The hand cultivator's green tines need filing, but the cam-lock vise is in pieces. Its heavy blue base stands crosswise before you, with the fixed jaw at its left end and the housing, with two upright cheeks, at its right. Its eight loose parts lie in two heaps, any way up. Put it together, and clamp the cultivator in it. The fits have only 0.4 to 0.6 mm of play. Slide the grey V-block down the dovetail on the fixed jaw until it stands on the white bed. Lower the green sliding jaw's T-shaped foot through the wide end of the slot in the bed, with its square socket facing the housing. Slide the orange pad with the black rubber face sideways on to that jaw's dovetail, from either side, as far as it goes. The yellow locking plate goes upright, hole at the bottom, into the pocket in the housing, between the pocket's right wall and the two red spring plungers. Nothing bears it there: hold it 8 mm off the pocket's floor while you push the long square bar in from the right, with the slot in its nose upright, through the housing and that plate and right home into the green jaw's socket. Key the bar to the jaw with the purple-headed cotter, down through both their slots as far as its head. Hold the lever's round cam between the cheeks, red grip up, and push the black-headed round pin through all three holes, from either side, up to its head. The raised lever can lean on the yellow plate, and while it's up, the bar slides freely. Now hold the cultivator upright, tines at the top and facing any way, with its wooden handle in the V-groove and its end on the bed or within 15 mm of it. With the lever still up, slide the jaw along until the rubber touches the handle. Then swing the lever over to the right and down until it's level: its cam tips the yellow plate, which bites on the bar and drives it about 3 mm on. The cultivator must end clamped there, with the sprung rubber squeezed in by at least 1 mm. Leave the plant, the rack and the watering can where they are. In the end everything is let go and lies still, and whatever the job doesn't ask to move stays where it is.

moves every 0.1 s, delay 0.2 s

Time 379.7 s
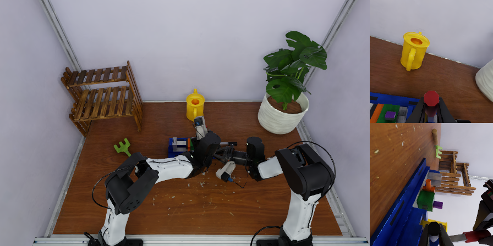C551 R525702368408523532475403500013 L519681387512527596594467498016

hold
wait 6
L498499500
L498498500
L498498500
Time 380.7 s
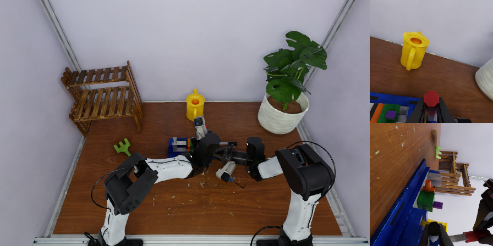C551 R525702368408523531476403500013 L519681387513527595594467497016

L497497500
L497497500
L497498500
L497497500
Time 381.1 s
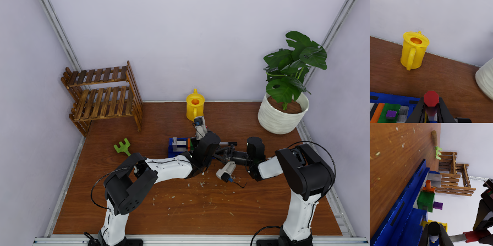C551 R525702368408523531476403501013 L519681387513528595595467497016

L497497500
L498498500
L498498500
L498498500
L498498500
L498498500
L498498500
L498498500
L498498500
L498498500
L497498500
L497498501
L497498501
L496498501
L496498501
L497498501
L497498501
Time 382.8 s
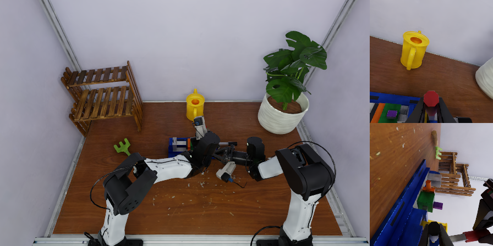C551 R525702368408523531476403500013 L519681386513528595595468496016

L497498501
L497497501
L497498501
L497498501
L497498501
L497498501
L497498501
L497498501
L497498501
L497498501
R500500501 L497498501
L497499501
R500500502 L497498501
R500500503 L497498501
R499500504 L497498501
R499500505 L497498501
R499499506 L497498501
R500500507 L497498501
R499501507 L497498501
